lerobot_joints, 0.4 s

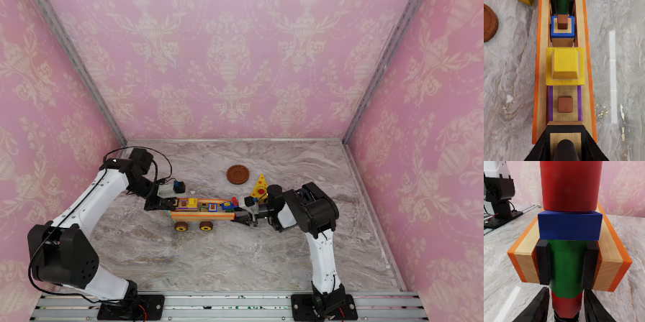R joints 22 125 44 62 -72 -23, 299 -13 54, -9 99 -11, 99 9 8, 37. L joints -6 90 77 -71 29 81, 287 191 160, 4 -49 -87, -100 -2 -4, 31. Camera -114 -57 872, 64 1 -77, 0 -100 -1
{"right_j1.pos": 22.3, "right_j2.pos": 125.0, "right_j3.pos": 43.9, "right_j4.pos": 61.9, "right_j5.pos": -71.8, "right_j6.pos": -23.3, "right_grip.pos": 40, "left_j1.pos": -6.5, "left_j2.pos": 90.1, "left_j3.pos": 77.3, "left_j4.pos": -70.6, "left_j5.pos": 29.0, "left_j6.pos": 81.3, "left_grip.pos": 33}

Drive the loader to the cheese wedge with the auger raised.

{"right_j1.pos": 22.2, "right_j2.pos": 125.1, "right_j3.pos": 43.5, "right_j4.pos": 61.2, "right_j5.pos": -71.0, "right_j6.pos": -23.7, "right_grip.pos": 56, "left_j1.pos": -6.5, "left_j2.pos": 90.1, "left_j3.pos": 77.3, "left_j4.pos": -70.6, "left_j5.pos": 29.0, "left_j6.pos": 81.3, "left_grip.pos": 27}
